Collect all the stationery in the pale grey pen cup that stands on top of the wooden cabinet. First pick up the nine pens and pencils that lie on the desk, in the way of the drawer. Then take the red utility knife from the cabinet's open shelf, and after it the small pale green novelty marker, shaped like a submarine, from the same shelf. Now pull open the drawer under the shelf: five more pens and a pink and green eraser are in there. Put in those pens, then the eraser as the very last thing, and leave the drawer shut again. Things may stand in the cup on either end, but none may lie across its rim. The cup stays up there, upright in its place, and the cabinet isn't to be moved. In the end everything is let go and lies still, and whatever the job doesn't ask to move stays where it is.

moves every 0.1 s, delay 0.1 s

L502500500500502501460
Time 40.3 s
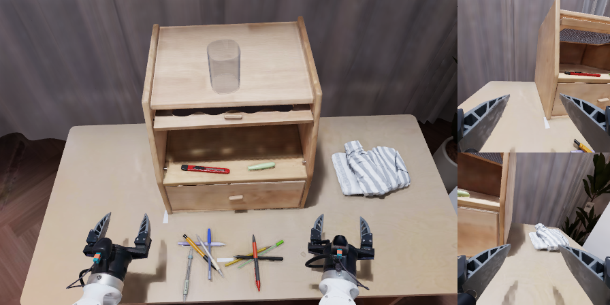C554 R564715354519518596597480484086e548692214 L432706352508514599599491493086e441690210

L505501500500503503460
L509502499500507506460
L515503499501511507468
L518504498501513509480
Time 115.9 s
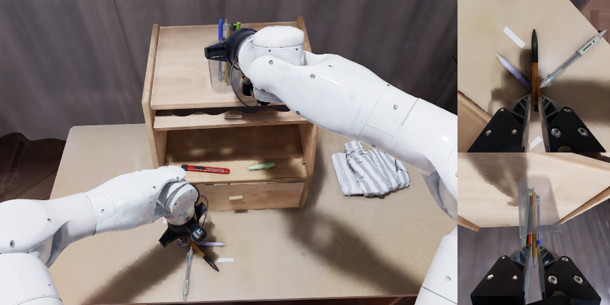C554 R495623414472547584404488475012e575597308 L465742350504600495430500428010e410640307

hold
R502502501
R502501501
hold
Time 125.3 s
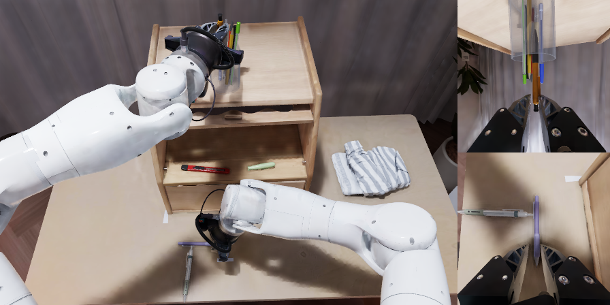C554 R483744348466594499501501600021e569654314 L491614411530514594405500531010e409603302

R501504503 L499519504497499501491e501511505
R501503503 L501515504
R501503502 L501508502498500501491
R501502501501500501478 L501505504496500501491
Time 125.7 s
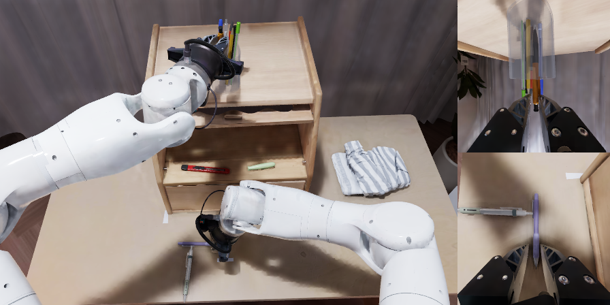C554 R483745348466594500501501600021e569654314 L491620412529518594405500530010e410606303

R501501501501500501478 L501502507494500501491
R502501501500500500491e500493503 L502498507495500501491
R501501501500500500492e498492503 L502497507496500501491
R502501501501500499492 L502498507495500501491
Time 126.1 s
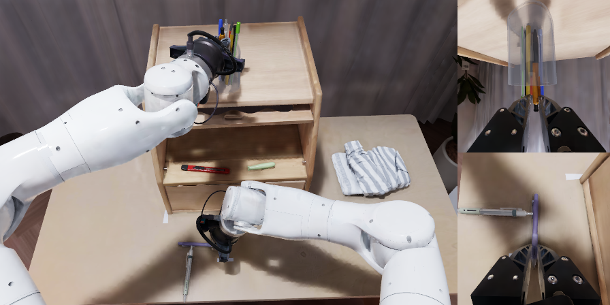C554 R483745348465594500501501600008e569653314 L492622415529525592405500530010e412605304

L501498507495500501491
L500496504497500501491
L500497501499499500514
L500497500500500500509
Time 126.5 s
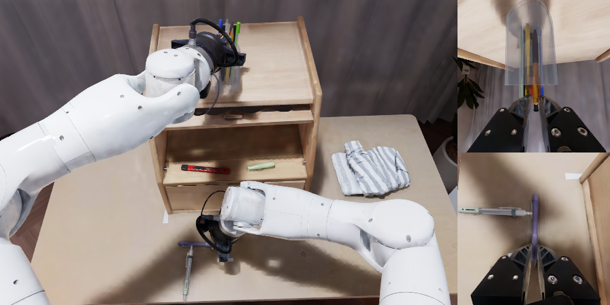C554 R483745348466594500501500600008e569652314 L492622417529531591405501530011e414604305

L500497500500500500506
L500498500
L499498500
hold
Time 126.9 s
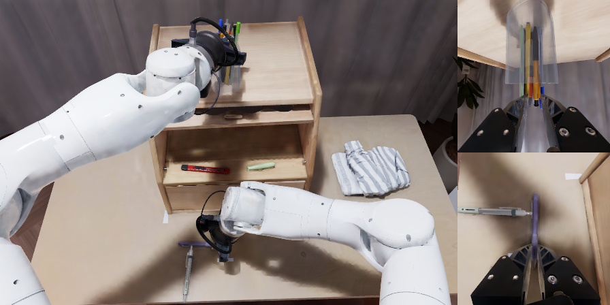C554 R483745348465594501501500600008e569652314 L492622417529531591405501530019e414604305

hold
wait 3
R500496500 L500496499
R500492500 L499493498
R502481501501499500492 L496489491499500500500
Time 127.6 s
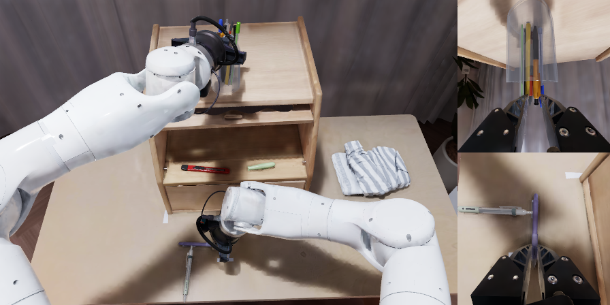C554 R484744348467594500501500600008e570651315 L492620416529531591405501530019e413603304

R503472502502498500492 L494488484497500501500
R508466503504496498492 L492490475495499501500
R512464502506494497492 L491495470493499501500
R511469503506495497492 L493498474494500501500
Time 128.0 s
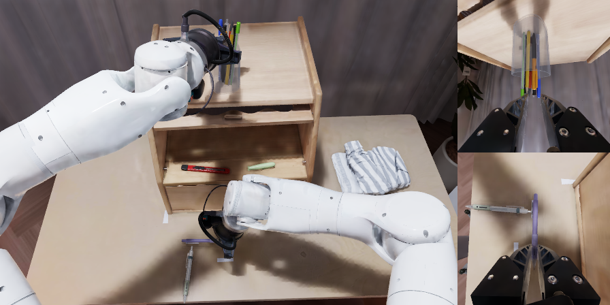C554 R487735348469595502497496600008e573645315 L489618409527538589404502528019e410601301

R514472502506494496492e510470501 L494504473493500502500
R517471502507492495492e511466499 L494511469491499502500
R520468503509492495492 L494512467491499502500e489503492
R512479502505495497492 L497507480495500501500e493505496
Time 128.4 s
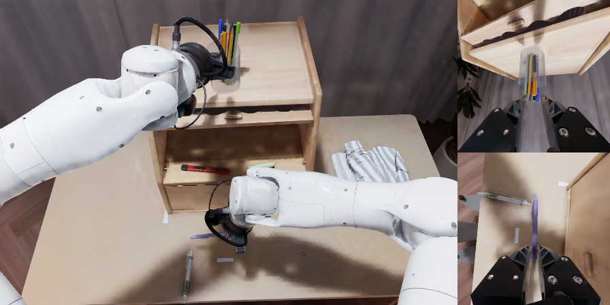C554 R494724349476597509487488598008e578634315 L486620397524549584404503526019e406599297

R511479501505495497492 L499511480495500501500
R515474502507493495492 L497519473492499502500
R518468503508492495492e509464493 L497519469491499502500
R511478503505494497492e505472495 L498511480495500501500
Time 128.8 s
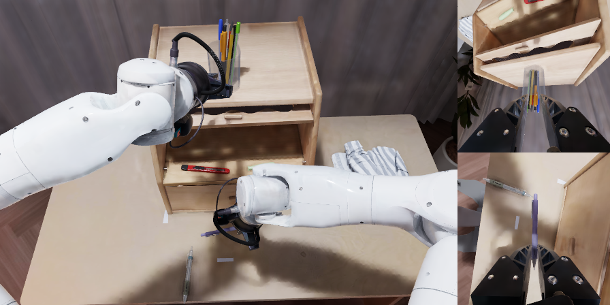C554 R502714349482597516476480595008e582624312 L484627385522559578403504524019e403600294

R510476505506494496492 L499514482495500502504
R513471504507492495492 L497522477492499502500
R514465506509492495492 L497526474490499502500
R508477504505495497492 L498516485494499501500e497506501
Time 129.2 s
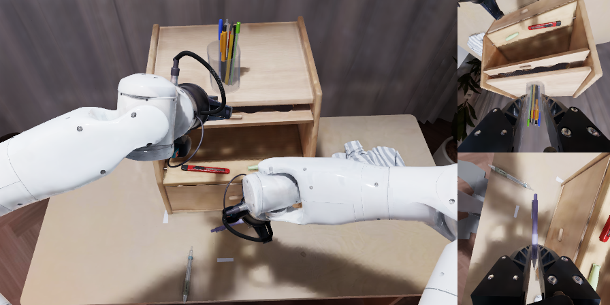C554 R508704351487596524466473590008e585614309 L483635376520568571403505523022e401600293

R506477503505495497492 L499518487495499501500e499508503
R509470505507493495492 L499528483492499502500
R510464507508491494492e503469485 L500534480490499502500
R506476505506494497492 L500523488494499501500
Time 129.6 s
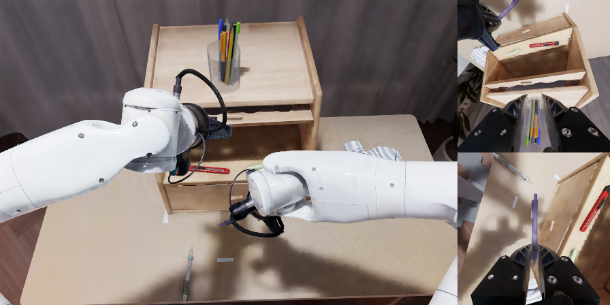C554 R512696353490595529458470586008e586606306 L483642370518573566402505521022e401602293

R507476505506495497492 L499523488494499501500
R509471505507493495492 L499530484491499502500
R510464508508492494492 L499536482490499502500
R506475504505494496492 L499524489494499502500
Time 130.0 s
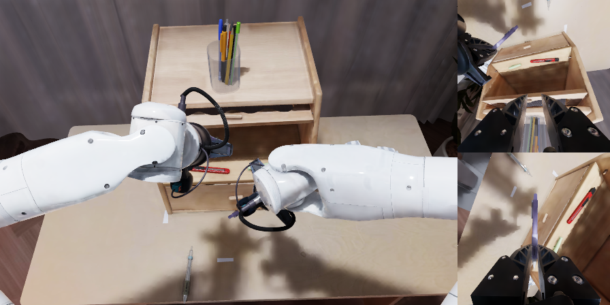C554 R516686355493593537449465578008e588598301 L483652364516580558402505519022e401603294

R507475505506494497492 L497525489493499502500
R510470505507493495492 L496531486491499502500
R511464507508492494492 L495537484490499502500
R506476504506494496492 L497524490494499501500
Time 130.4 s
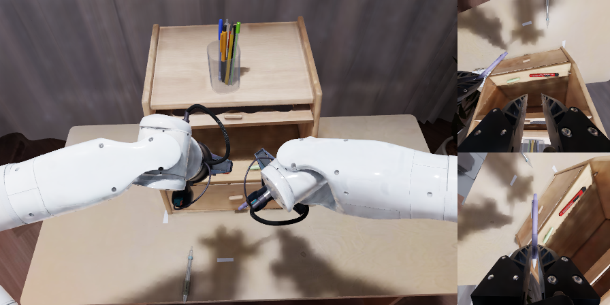C554 R520675357496590544439463570008e590592295 L481663359513586549402505517022e401605296

R505477504506495497492 L495525491493499501500
R507471505507493495492 L492531489491499502500
R508464508508492494492 L490537488490498502500
R504476505505495496492 L493524493493499501500
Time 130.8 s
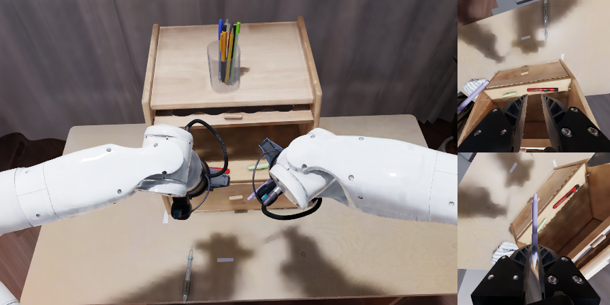C554 R524665360498586552431461561008e592588289 L479674355510591540401505515022e401608297

R500477507506495497492 L493525493493499501500
R498472509507493495492e502497494 L491531491492498501500
R497465511508492494492 L488538488490498502500
R496475508506494497492 L492525493493499501500
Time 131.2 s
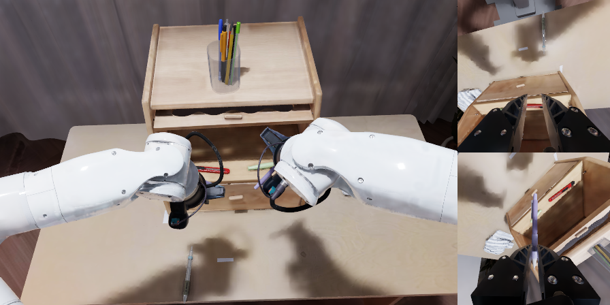C554 R525655363499581558423462551008e593586286 L476685352508595530401504513022e401612298

R493475509506495496492 L492525493493499501500
R489471512507493495492 L491530491491499502500
R486465515509492494492 L488537489490499502500
R491476509506494496492 L493525492494499501500
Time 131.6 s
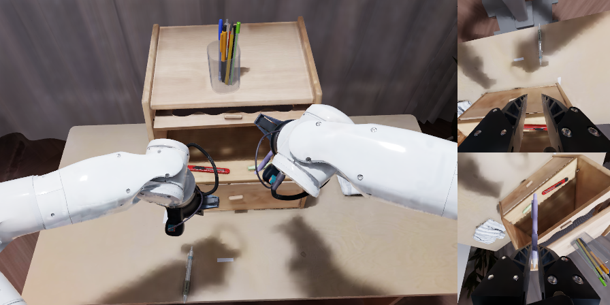C554 R522645367498576565417463541008e591583285 L472696349506598519401504511022e401615299

R490476509506494496492 L492525492493498501500
R488470512507493495492 L491530491491498501500
R485465514509492494492 L489537489490499502500
R489475509506494496492e496498503 L493525492493499502500
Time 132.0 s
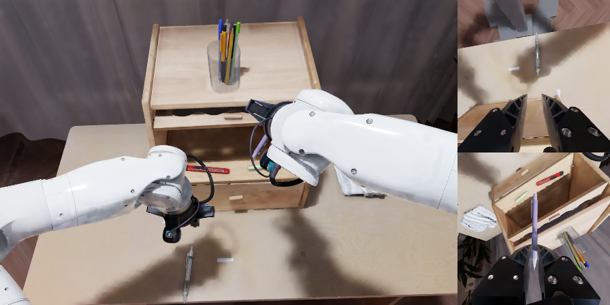C554 R518634373497569572410466528008e588580284 L468709345504600507400503509022e402620301

R489476509506494496492e496500504 L494525494493499502500
R487471512507493495492 L495532493492499502500e506520507
R485466514508492494492 L493539491490498502500e508524508
R489476508506494497492 L496525494493499501500
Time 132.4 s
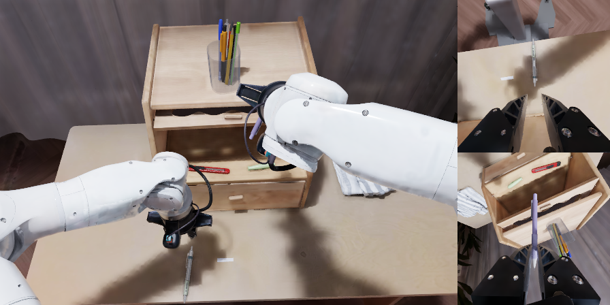C554 R514624378495563578406471517008e586579285 L466721342501600496400501507022e404626304

R489476508506495497492 L499520497494499501500
R486470512507493494492 L501524497494499501500
R484463514509491494492 L501530496493498501500
R484466517509491494492e493499505 L500524497494499501500
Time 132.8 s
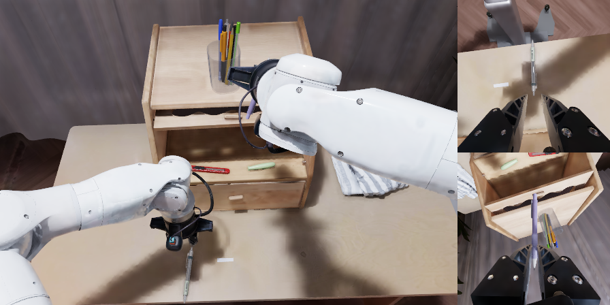C554 R510614382491556583403476506008e583577285 L466729341500599488400501506022e408631307

R483469519509491494492e491500509 L501517498495499501500
R482474519508492494492 L501512499497499500500
R483478522508492494492 L500507498
R482481525508491494492 L499504498
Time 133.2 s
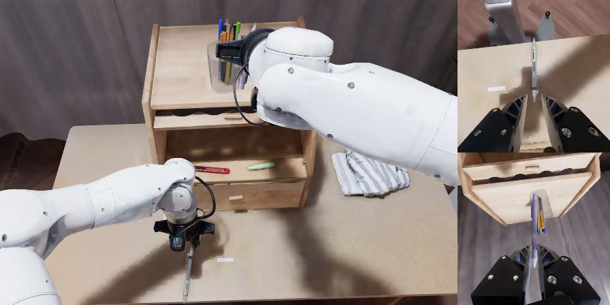C554 R505604390486547587401484493008e580577287 L466734341500599483400500505022e411634309

R485485525507492494492 L500502499
R489490515504496496492 L500502499
R491493512503497497492 L500502499
R489492513504495497492 L500502498
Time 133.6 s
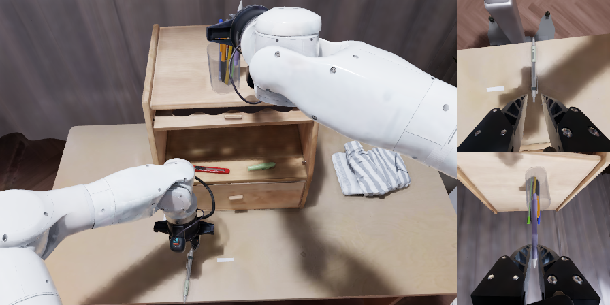C554 R500598399481540590402493483008e575577291 L466734341500599483400500505022e411634309

R491494514504496497492 L500502499
R492495511503497498492
R492496508502497498492e496505508
R494495506502498498492e497504507
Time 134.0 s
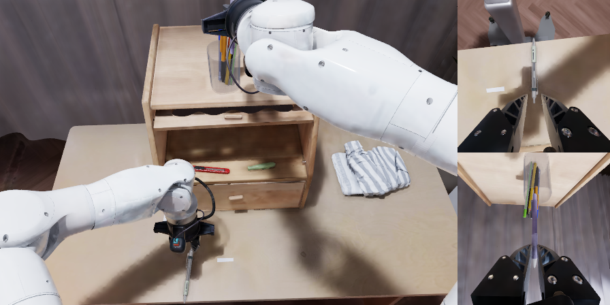C554 R498597404479537590402497478008e573578293 L466734341500599483400500505022e411634309

R493495504
R492495504502498499492
R492495504502497499492
R494496505502497499492
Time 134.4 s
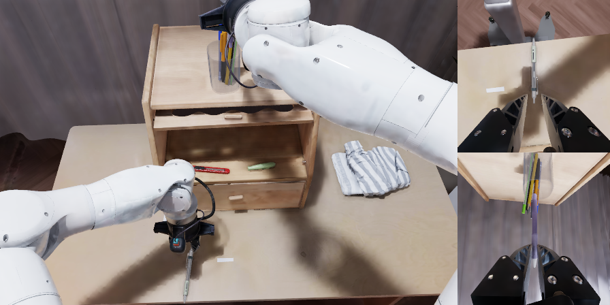C554 R496596406478535591403499476008e572579295 L466734341500599483400500505022e411634309

R496497503
R496499500
R496498499
R497498499
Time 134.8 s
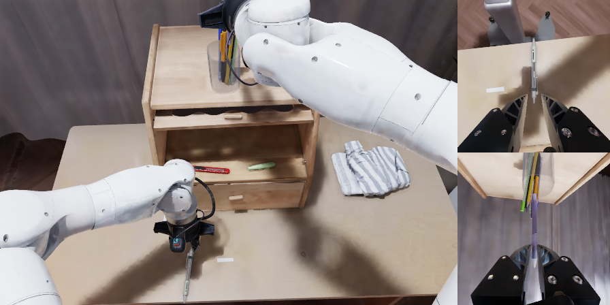C554 R496595408476534591403500475008e571579295 L466735341500599483400500505022e411634309

R497498498
R497498498
R497498499
R498499499
R499499499
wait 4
R500508499 L501505499
R500517499 L502510499
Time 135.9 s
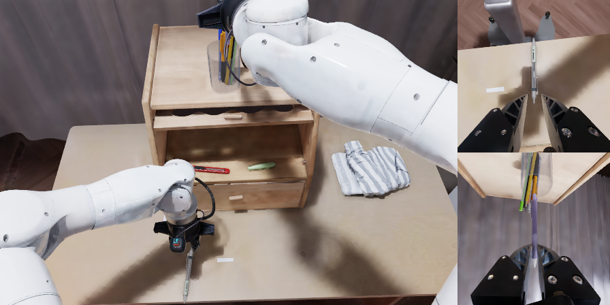C554 R495595407476534591403500474008e571579296 L466735341500599483400500505022e411634309

R502530500 L502515499
R503538500500501500492 L502517499
R502531500 L501514499
R501532500 L500510499
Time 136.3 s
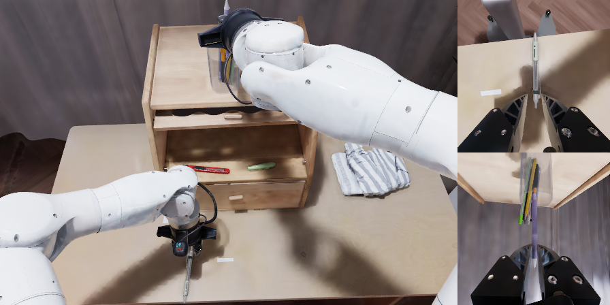C554 R494605407476533591403500475008e573582297 L467741341500599483400501505022e413637309

R502531501 L500508500
R502533500e506514509 L500507500
R503525501498500501492e506513508 L500505500
R503521502497500502492 L500504501
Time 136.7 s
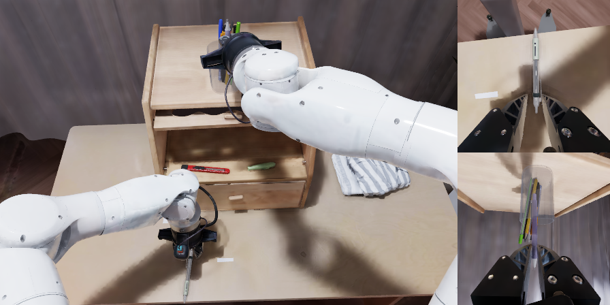C554 R495616407476533591403500475008e574585300 L467744340500599483400501505022e414639310

R503517503497500501492 L500503500
R502514502 L500502500
R504509505497500503492 L500501500500500501478
R505506506495500504492 L500501501500500501478
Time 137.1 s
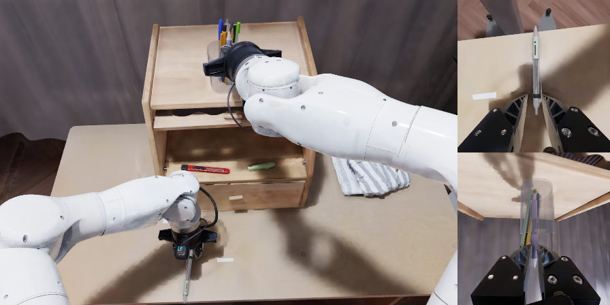C554 R495622407475536590403497474008e575588301 L467745340499599483400500505016e414640310

R507503507494500504492 L500500500500500500490
R505501507495500504492 L499500500500500500491
R506502507495501504492 L499500500500499500491
R506503507495500504492
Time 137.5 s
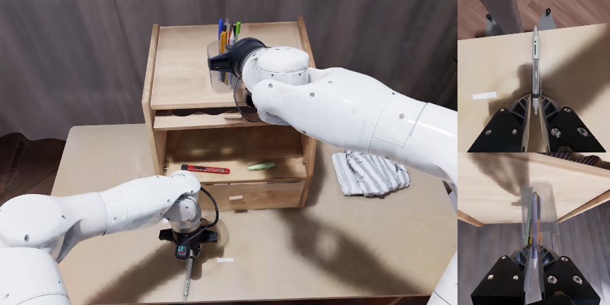C554 R497623410473541587404490474008e576589302 L467745341499599483400500505009e415640310

R504501505497500503492
R503501503499501501514
R501501501500500500509
R501501501500500500506
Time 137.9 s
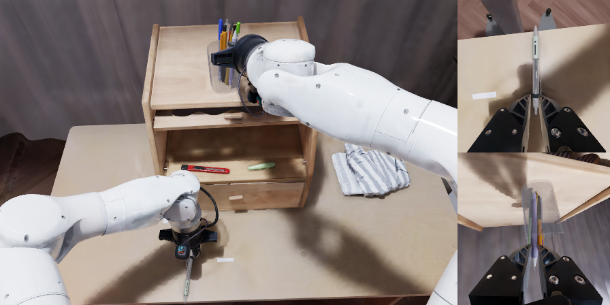C554 R498623411471543586404486475017e577590302 L467745341499599483400500505009e415640310

hold
R501502500
hold
hold
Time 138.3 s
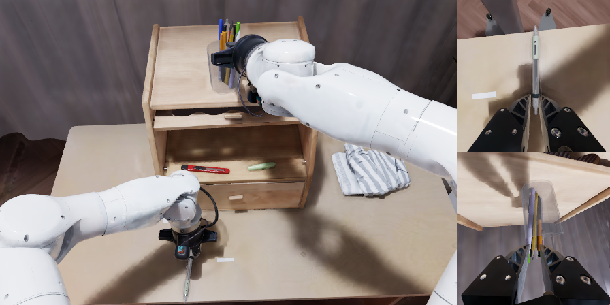C554 R498623411471543586404486474017e577590302 L467745341499599483400500505009e414640310

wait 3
R501497499 L500496500
R501494498 L500492500
R503488493499501501500 L501480502501501500491
R504485488497503503500 L503471503503501499491
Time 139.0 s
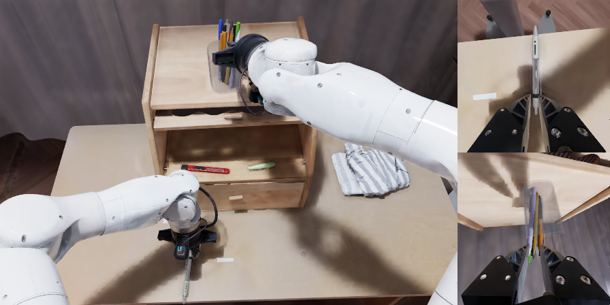C554 R499623410471544585404486475017e577589302 L467743340499598482400500505009e413638309

R506486484496504505500 L505464504506501498491
R507490482495504506500 L504462502507501498491
R508492483495504505500 L505464502507502498491
R508495482494505506500 L506464503508502498491
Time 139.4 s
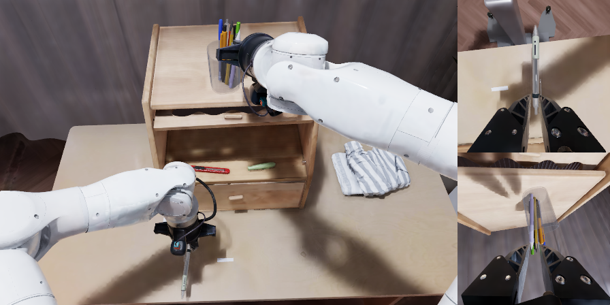C554 R502619404474548583404478482017e581588299 L467730340500599489400501505009e408632307

R507499481493506507500 L506463503509502498491
R508501481493506507500 L506461504510502498491e485489488
R505500487496503504500 L504473503507501498491e490494492
R505502487496503505500 L505474505507501498491
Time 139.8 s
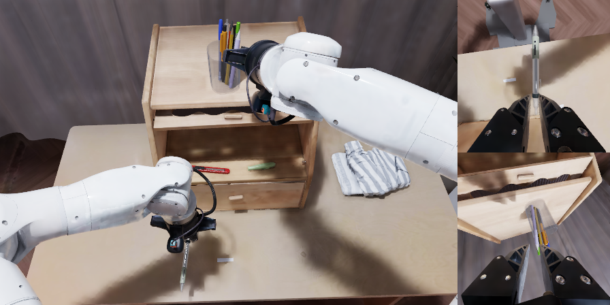C554 R505620397476554580405468493017e584588296 L469716341502600501400502507009e403626303

R506506483493505507500 L504468507509501498491
R506507481493506507500 L505461509511502498491
R504503488496504504500e508507499 L503473507507502499491
R504505488495503504500e508508499 L503473509507502498491
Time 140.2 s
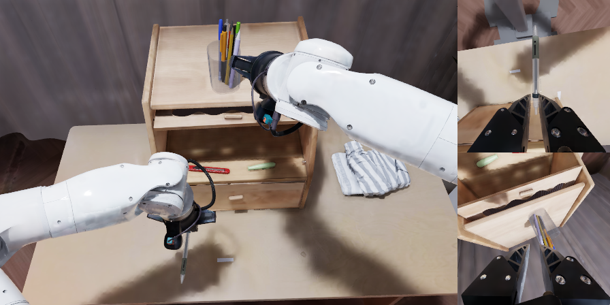C554 R508623391477559577408460503017e588589294 L470704343504599512400503509009e399622299

R505509485493505507500 L502468511509501498491
R506510482493506507500 L503462513511501498491
R504507487495503504500 L503474509507501499491
R503507488495503504500 L502474509507502499491
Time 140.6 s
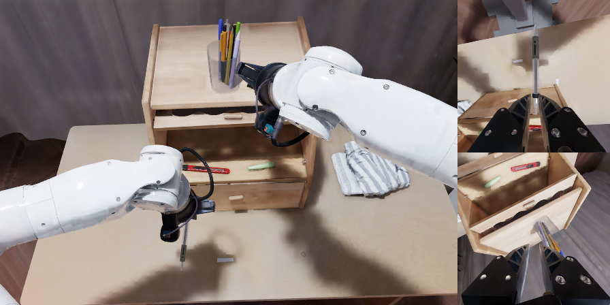C554 R510627385477565572413453514017e592591292 L470692347506597524401504510009e397618296

R504509486494505506500 L503468511509502498491
R504512483493506507500 L503461514511502498491
R503508488495504505500 L502473509507501499491
R501510490495504505509 L502473509507501499491
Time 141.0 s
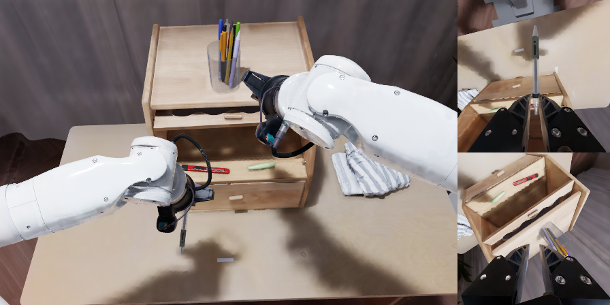C554 R512631380476569568418448524017e594593291 L471681351508594533401504513009e395615293

R500514489493505506509 L502468511509502498491
R500517487492505507505 L503461513511502498491e497486491
R500510491495504505500 L503473509507501498491e499487493
R498512493495504504500 L503474509507501498491
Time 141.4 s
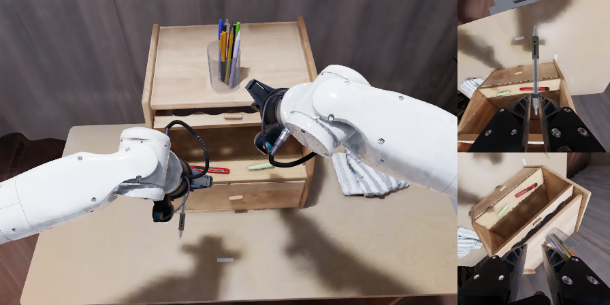C554 R513637375475574563425444536025e596595292 L472668355511589545401505515010e394611290

R496516491494505506500e503511506 L503469512508501498491
R496520490492505507500e504513506 L505462515510502498491
R497514493494503505500 L504473511508501499491
R497513494495504505500 L504474511508501499491
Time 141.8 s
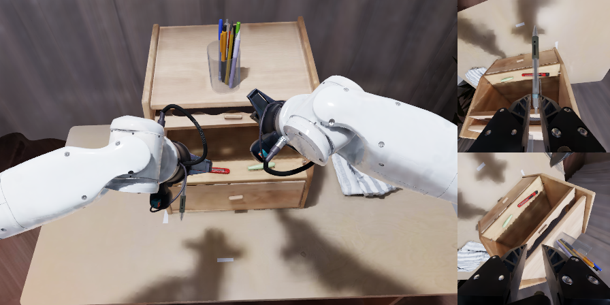C554 R512643372474577558432442545025e597598293 L472658359513584553401505516010e394608289

R496516492494505506500 L505469514509502498491
R496520490492506507500 L507463516510502498491
R497513493495504505500 L505474511507501498491
R497513494495503505500 L506474512507502498491
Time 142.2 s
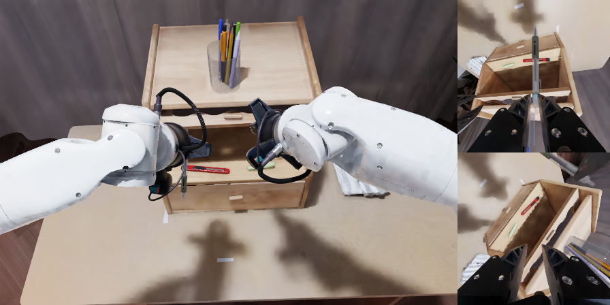C554 R511651369471580553441442556025e598602294 L474646365516577562402505518010e395606288

R496516492494505506500 L506469515509502498491
R496519491493506507500 L507464517510501498491
R496513493495503505500 L505475512507501499491
R497513494495504505500 L505474512507501499491
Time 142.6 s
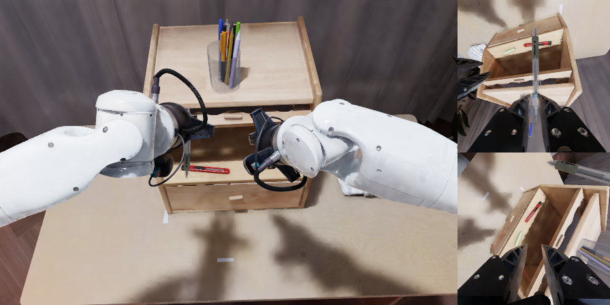C554 R509656366468582548449443564025e599604295 L476636370518570570402505520010e395604288

R496516492493505506500 L507468515509502498491
R496520490492505507500 L508463516510502498491
R497513494495504505500e503515503 L505475511507501499491
R497513494495504505500e503515503 L506475511507501499491e503502505
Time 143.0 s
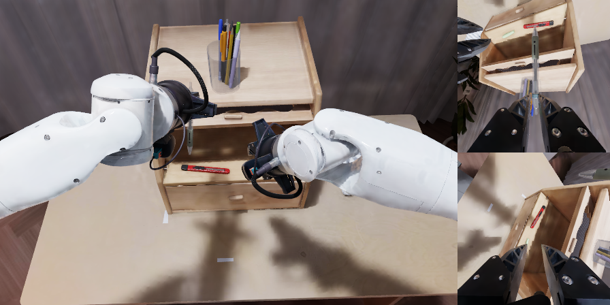C554 R508663363465583542459445573025e600608295 L477625376520561577403504522009e397603289

R495516492493505507500 L507469514509502498491e504502506
R496520491492506507500 L507466516510502497491
R497513494495504505500 L505476511506501498491
R496513496495504505500 L506477513506501499491
